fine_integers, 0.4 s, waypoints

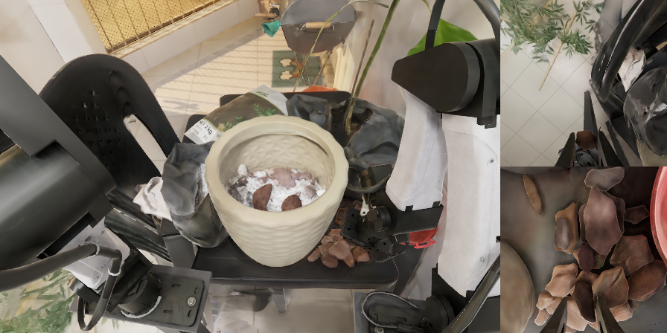R 230 -144 46, 28 19 -94, -18 -95 -24, 27. L 112 443 361, 16 24 -96, 84 -55 0, 19. Camera -112 -13 707, 61 16 -77, 16 -98 -8
23038,-14406,4591,-28764,3208,-3909,2659,11175,44317,36078,-26184,-14107,-3868,1871

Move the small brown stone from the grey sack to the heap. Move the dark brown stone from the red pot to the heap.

23396,-13898,4497,-28636,3015,-3959,2674,11146,44546,35574,-26385,-14156,-3682,0
